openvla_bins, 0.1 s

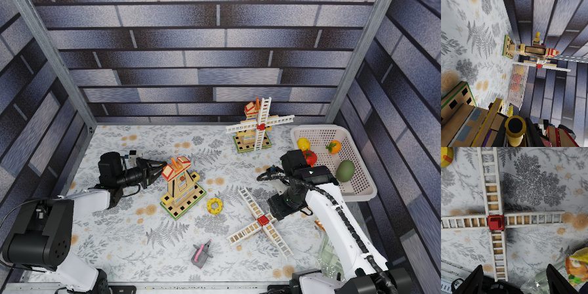R 194 194 772, -9 49 87, 89 -35 29, 65. L -207 70 888, 80 -26 54, 17 -77 -62, 18. Camera 874, 0 -64 -77

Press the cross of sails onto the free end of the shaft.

119 132 133 119 127 121 180 128 128 128 128 128 128 0
